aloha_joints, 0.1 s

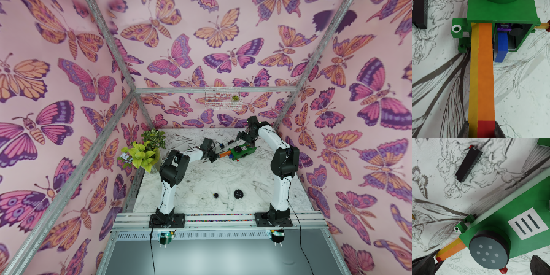R joints 9 122 111 -63 -15 32, 465 -184 136, 21 30 -93, -31 -88 -36, 91. L joints -31 120 76 -9 25 29, 406 -15 55, 27 -64 -72, -92 -38 -1, 21. Camera -114 77 889, 65 0 -76, -1 -100 0
[-0.533, 2.089, 1.334, -0.150, 0.429, 0.505, 0.23, 0.155, 2.135, 1.946, -1.105, -0.264, 0.553, 0.99]

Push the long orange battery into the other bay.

[-0.533, 2.089, 1.334, -0.150, 0.429, 0.505, 0.20, 0.166, 2.210, 2.061, -1.231, -0.179, 0.790, 1.00]
